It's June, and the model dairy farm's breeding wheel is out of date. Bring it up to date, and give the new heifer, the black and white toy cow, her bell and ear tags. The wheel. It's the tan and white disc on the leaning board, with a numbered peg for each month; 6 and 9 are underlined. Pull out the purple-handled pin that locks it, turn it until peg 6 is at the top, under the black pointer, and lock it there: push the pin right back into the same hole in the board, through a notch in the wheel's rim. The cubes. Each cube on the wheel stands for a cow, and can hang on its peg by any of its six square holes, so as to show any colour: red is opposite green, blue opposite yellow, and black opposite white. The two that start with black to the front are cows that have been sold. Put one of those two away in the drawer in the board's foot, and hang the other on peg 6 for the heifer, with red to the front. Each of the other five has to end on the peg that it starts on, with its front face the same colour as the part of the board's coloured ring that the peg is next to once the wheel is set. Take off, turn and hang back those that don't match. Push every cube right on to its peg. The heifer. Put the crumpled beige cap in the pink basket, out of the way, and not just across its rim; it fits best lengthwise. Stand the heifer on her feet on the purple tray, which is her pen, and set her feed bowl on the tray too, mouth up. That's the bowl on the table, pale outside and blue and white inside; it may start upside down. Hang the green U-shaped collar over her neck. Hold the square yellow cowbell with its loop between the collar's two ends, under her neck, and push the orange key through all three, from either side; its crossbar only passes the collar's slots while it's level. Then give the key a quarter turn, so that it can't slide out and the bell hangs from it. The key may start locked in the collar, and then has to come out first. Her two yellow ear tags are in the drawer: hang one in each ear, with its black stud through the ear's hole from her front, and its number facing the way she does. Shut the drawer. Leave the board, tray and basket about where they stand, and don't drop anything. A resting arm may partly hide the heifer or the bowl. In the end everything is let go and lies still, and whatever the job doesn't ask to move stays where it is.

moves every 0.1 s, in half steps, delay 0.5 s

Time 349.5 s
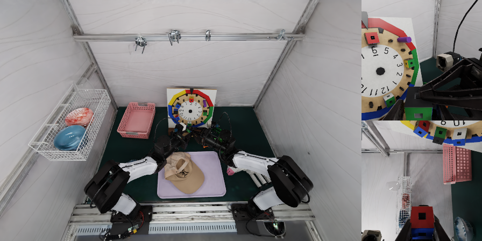C550 R515654366417499556501600503025 L515654367569501572572500431036

R558564558497558462490
R571582580498578447490 L502504499
R574596595497590438490
R571604602496596434490
R564606599495592435490
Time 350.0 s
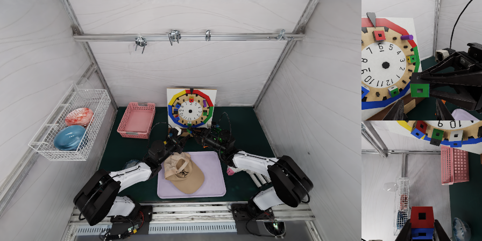C550 R516656367419502559504600502025 L509654361569501573573500431036

R561602589494586438490
R537574567496560455490
R514552545496536472490
R510528520498520485490
R509514506499512491490
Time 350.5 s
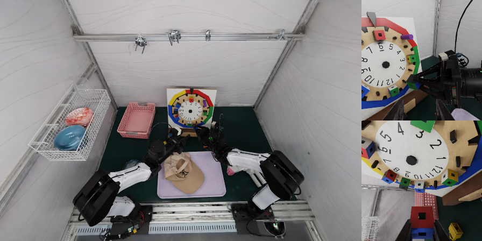C550 R523670382455522587532594493025 L509654361569501573573500431036

R508512497497508492490
R507512496497504495490
R505512497497504495490
R504512495497504495490
R502512496497502495490
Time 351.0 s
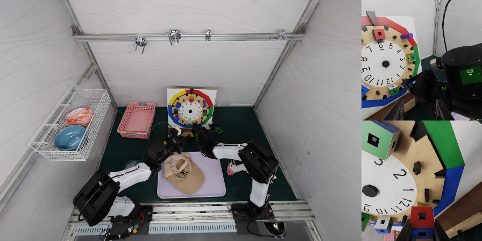C550 R525682394486529595547586481025 L509655361569502572573499431036

R501510497
R502508499
R503504501
hold
hold
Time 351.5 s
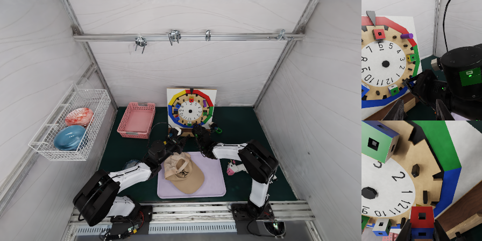C550 R526682394488529595548585479025 L509655361569502572573499431036

hold
R501500506
R505500511
R505500511
R504500514
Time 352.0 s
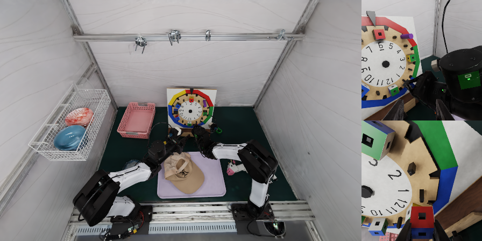C550 R526683394489531595549584478025 L509655361569502573573499431036

R509498518501500502490
R508498516
R505496511
R500496507
R499494506
R499494506
R499494506
